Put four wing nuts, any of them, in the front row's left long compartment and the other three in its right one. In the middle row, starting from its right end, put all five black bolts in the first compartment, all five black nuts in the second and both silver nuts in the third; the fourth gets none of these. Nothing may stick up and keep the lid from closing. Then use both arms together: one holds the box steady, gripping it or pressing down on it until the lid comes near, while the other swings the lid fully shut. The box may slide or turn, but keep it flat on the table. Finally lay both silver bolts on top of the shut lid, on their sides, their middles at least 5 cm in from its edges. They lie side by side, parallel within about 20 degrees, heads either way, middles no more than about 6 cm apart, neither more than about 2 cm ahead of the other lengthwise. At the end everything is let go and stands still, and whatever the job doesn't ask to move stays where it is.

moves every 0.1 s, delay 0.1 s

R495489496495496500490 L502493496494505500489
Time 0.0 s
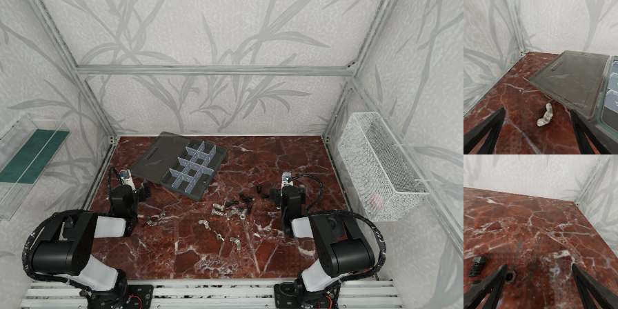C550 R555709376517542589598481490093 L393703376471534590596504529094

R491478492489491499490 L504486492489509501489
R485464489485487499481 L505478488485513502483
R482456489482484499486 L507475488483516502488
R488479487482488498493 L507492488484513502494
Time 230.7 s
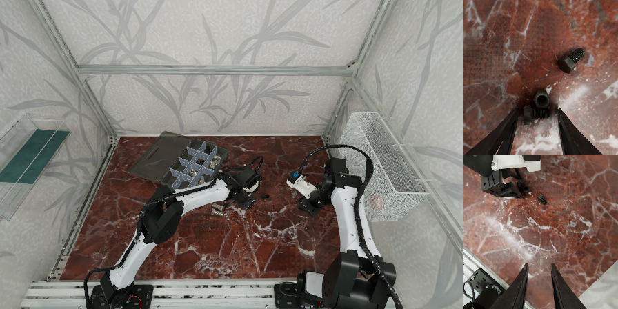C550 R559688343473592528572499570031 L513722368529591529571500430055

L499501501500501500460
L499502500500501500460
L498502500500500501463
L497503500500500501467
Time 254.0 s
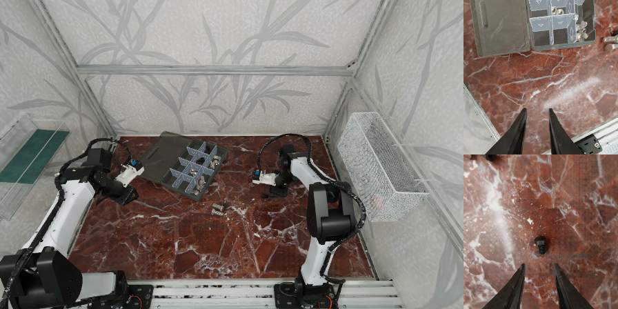C550 R539712369471595509523498597040 L407684352518592534586501450030

R500504499 L496505485
R500504499 L496507485497499499500
R500504499 L496506487
R500502500 L496504489
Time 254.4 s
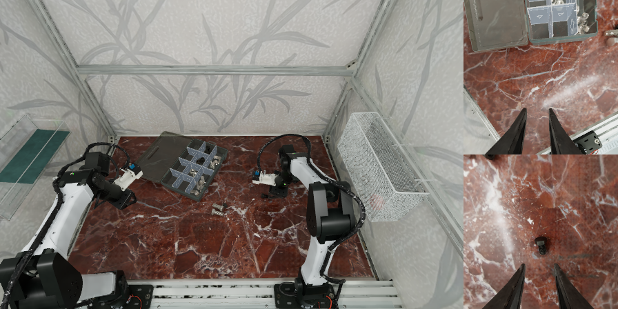C550 R539713369471595508523498597040 L407687349519593531586499449030

L495504490
L496502492
L497500494
L498498495
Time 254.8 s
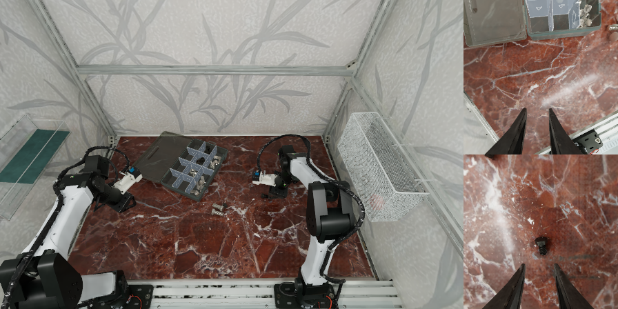C550 R539713369471595508523499597040 L406689347519594530586499449030

L498496496
L498496495
L498496495
L498496495
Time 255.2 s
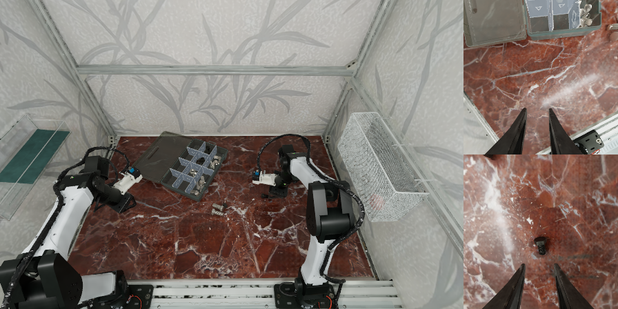C550 R539713369472596508523498597040 L406689348519593530586499449030

L498496495
L498497495
L498497495
L499497495
L499498496
L499499496
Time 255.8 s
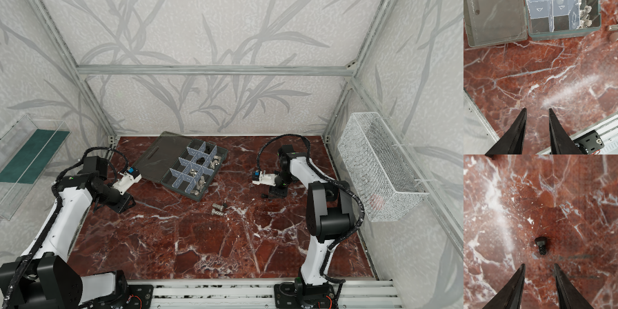C550 R539713369472596508522499597040 L405688347519593532586500450030

L499499496
L500499496
L500499496
L499499496
L499499496
L499499496
L500499496
L499499496
L500499496
L500499496
L500499496
L500500496
L500500496
R497505500 L500500496
R494510501 L500499497
R492514501 L500499497
R492518502 L500499497
R496515500 L500500497
R498516499 L500500497
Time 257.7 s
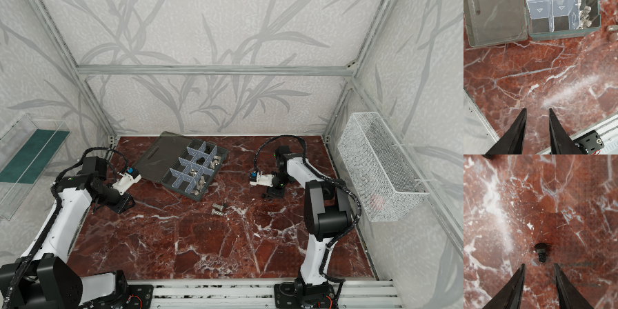C550 R536716370471596508520498598040 L405688347519593532586500450030

R499515498 L500500497
R498516498 L500500497
R499514497 L500500497
R499514497 L500500497
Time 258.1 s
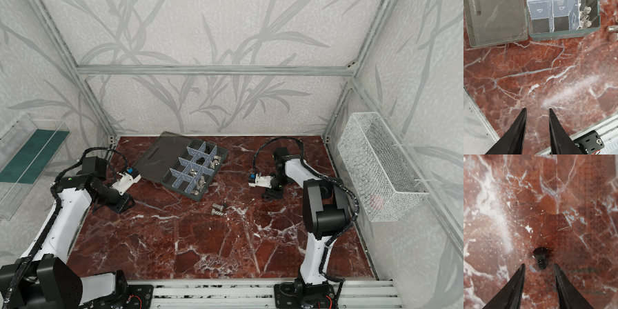C550 R535719370472596508520498598040 L405688347519593532587500450030

R499514497 L500500497
R499515497 L500500497
R499515496 L500501497
R500512496 L500501498
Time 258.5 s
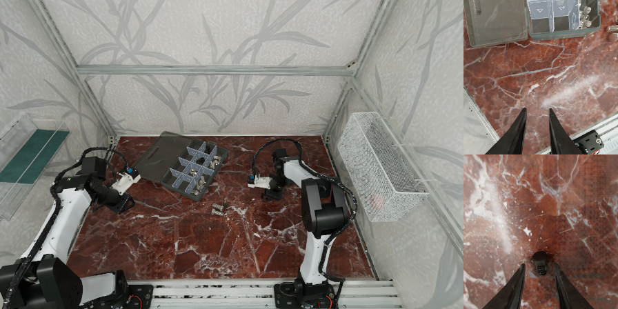C550 R535721371472596508520498598040 L405688347519593532587500450030

R501509496
R501507496
R501507496
R501505497
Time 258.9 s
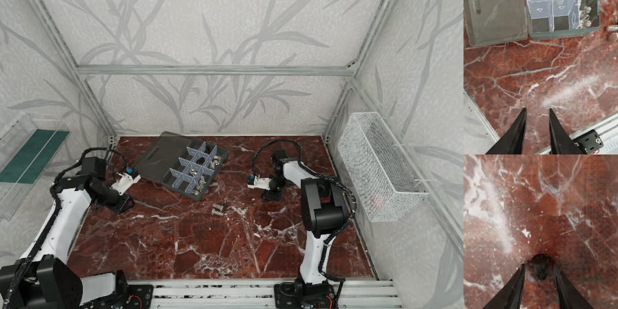C550 R535723370472596508521498598040 L405688347519593532587499450030

R501503498
R501502498
R501502498
R501502498
R501502498
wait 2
R501501499500500499460
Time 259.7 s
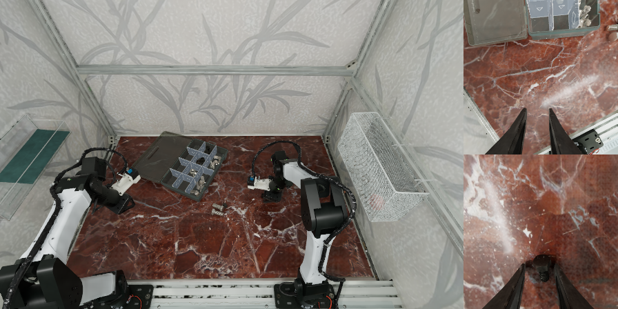C550 R535723370472596508522499598040 L405688346519593531587499450030

R500501499500500499460
R500502499500500499483
R501502499500500499489
R501502499500500499489
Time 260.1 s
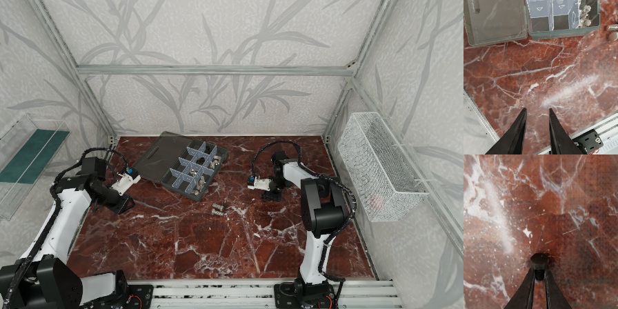C550 R535723370472596508522499598013 L405688346519593531587499450030

R501501499500500499489
R501502499
R501502499
hold
hold
R501502499
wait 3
R501488492497502502490
R501475485494505504490
R501474486494505504490
R501461492498507506490
R499448503504509508490
R499436512508512509490
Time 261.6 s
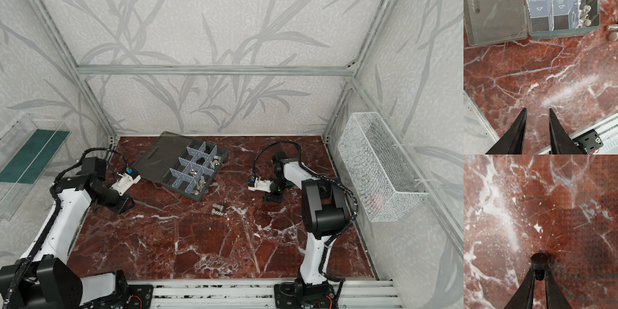C550 R535719365472596503527505596013 L405688346519593531587499450030

R499442514508511509490
R491448520509511510490
R483455524508510511490
R477454530510511512490
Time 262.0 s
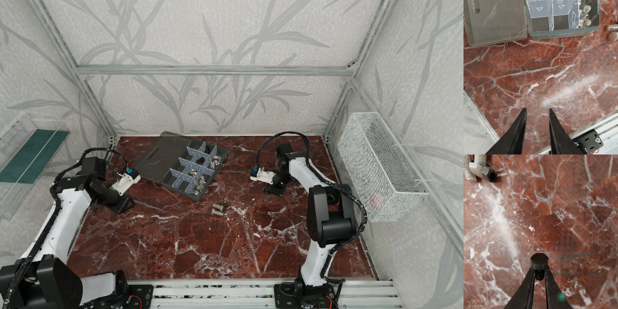C550 R535708370469594513537500593013 L405688346519593531587499450030

R479457529510509511490
R472463530510508511490
R468467534511508512490
R463468540513509513490
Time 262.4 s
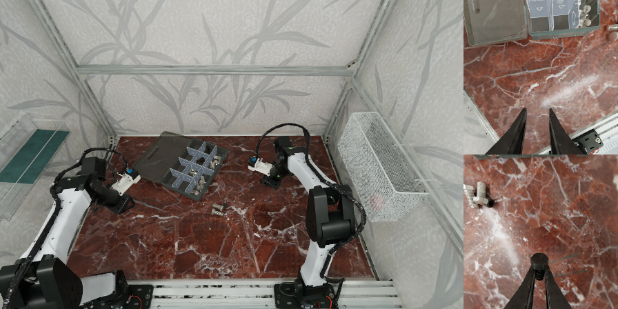C550 R529701377466591522546496589013 L405688346519593531587499450030

R468474537511508512490
R467477538510508512490
R465477541510509512490
R461476545512510512490
